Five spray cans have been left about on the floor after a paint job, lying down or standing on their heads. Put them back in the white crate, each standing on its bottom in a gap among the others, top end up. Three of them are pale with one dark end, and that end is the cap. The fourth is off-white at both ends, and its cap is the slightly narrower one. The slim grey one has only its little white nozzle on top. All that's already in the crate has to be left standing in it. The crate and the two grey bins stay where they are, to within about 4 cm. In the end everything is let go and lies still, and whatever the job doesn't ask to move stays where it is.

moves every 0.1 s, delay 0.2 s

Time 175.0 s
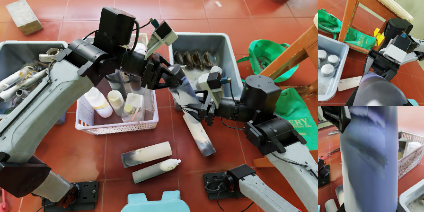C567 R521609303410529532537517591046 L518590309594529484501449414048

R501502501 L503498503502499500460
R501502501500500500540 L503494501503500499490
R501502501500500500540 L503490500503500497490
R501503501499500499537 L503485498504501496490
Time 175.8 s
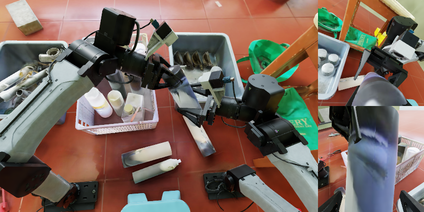C567 R521606304409525532536513592087 L518591309594529485503448415046

R527508491493502497500 L502475495508503493490
R539505486492502497500 L490472501510499495490
R540505480491500497500 L479468506512495498490
R532514477487499495500 L467464512515491500490
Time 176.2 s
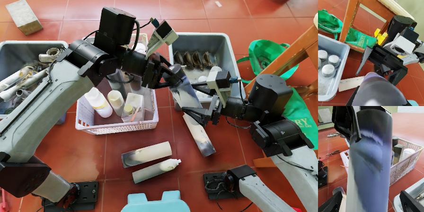C567 R527602304410524537540509591087 L518590310595529485502448414046

R524523476483500494500 L459461518518487501490
R518529476481501494500 L459463519519487502490
R514533479480504492500 L460467518518487504490
R513535481479507491500 L461470519518487506490
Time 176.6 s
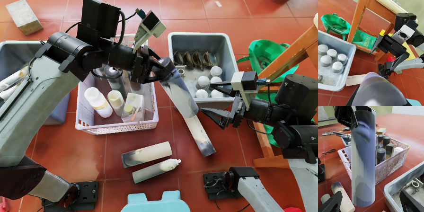C567 R537600300412528539543508590087 L508585314594533497513455412046

R512535484479509489500 L461474519517487506490
R513538487478512488500 L459475519517486507490
R513540489478513486500 L457474519518486507490
R512541489478513486500 L458473518518487508490
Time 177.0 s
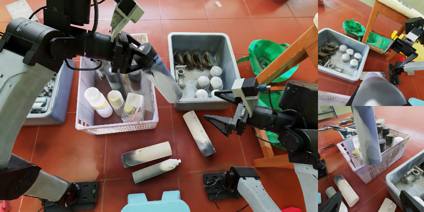C567 R540604297416536541548511587087 L498581319592538511526463411046

R513542490477514486500 L457472518519487508490
R515542491477515486500 L457473518518487509490
R515542491477515486500 L457476519517487509490
R516543491477515485500 L456478520517487510490
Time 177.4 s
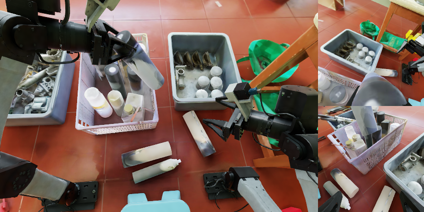C567 R542611296426551544557513581087 L483576325585544529542476413046

R516543490478516485500 L456481522516487510490
R517544490478516484500 L456484524515487511490
R518545489478516484500 L456487527515487512490
R519547489478517483500 L456491530514487513490
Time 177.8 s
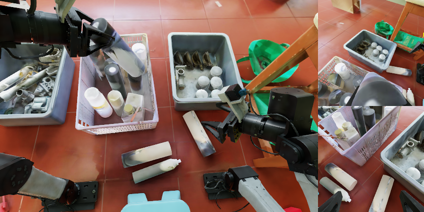C567 R543617295436562545566514574087 L470571328576548545556489418046

R520549489478517483500 L454496532513486513490
R518544489481514486500 L467497526510490510490
R520548489480515485500 L467499527510491511490
R520552488479515483500 L466500529510491512490
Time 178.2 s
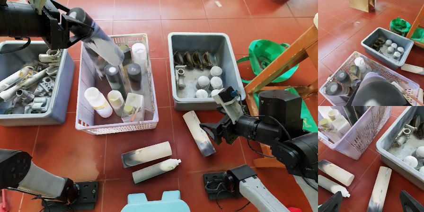C567 R545622294447571546574512566087 L457571334564551557566500425046

R519553486479515482500 L463500531510490512490
R521560486478517480500 L461504533509490513490
R523565485478519478500 L464506532508490513490
R523557486481516480500 L473503527508493511490
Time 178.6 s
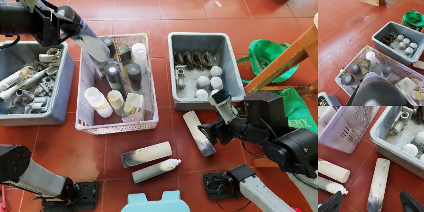C567 R545630294457579543580511559087 L450573338556555562571507430046

R522554489484515482500 L482498521508495508490
R521551492488513484500 L488494517508498506490
R519550492489512485500 L491493515508498505490
R517547492490510486500 L492493515508499504490
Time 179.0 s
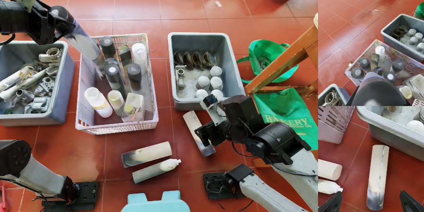C567 R547644293472589536587508549087 L444576342548559565574512434046

R516534492491508488500 L492492515508498504490
R516531492493507490500 L493492514507499503490
R516529492493505491500 L493492514507498503490
R516532490492505491500 L493492514508499503490
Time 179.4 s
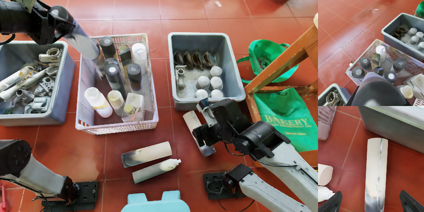C567 R548651294478591534590505544087 L444576342548559565574513434046

R516531489492504491500 L493491514508499503490
R516529489492504491500 L493491514508498503490
R516529489492504491500 L493490514508498503490
R516529489492504491500 L493490514508498503490
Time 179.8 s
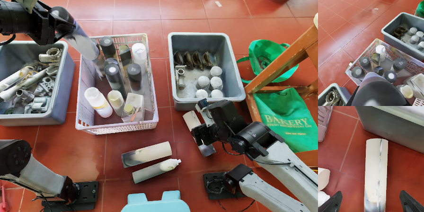C567 R547655295478591535590505544087 L444577342548559565574513434046

R517529488492504491500 L493489514508499503490
R517525487492504491500 L493489514508499503490
R517522487492504491500 L493489514508499503490
R518521487492504491500 L493490514508499503490
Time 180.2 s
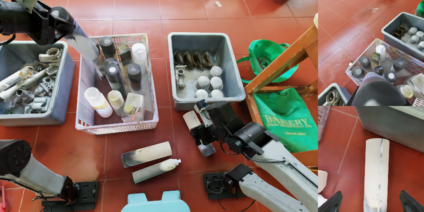C567 R547657295478591535590505543087 L444577342547559565574513434046

R518521486492504490500 L493491513508499503490
R519521485491504490500 L494491512507499503490
R519521485491504490500 L495492512507499502490
R518522485491503490500 L495492511507499502490
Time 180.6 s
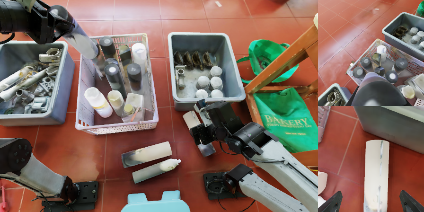C567 R547657296478591536590505543087 L443577343547559566574514434046

R518521485491503490500 L495492511507498502490
R518521485491503490500 L495492511506499502490
R518521484491503490500 L495491510507499502490
R518520484491503491500 L496490509507499502490
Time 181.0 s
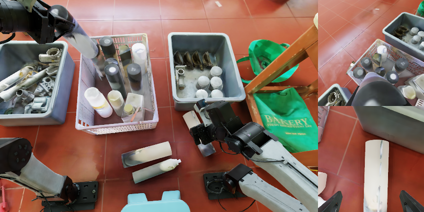C567 R547658296478591535590505543087 L443577343547559566574514434046

R518520484491503491500 L496491509506499502490
R518520484491503491500 L496491509506499502490
R518520484491503491500 L496491509506499502490
R518521484491503491500 L496492509506499502490
R517519485492503491500 L496493509506499502490
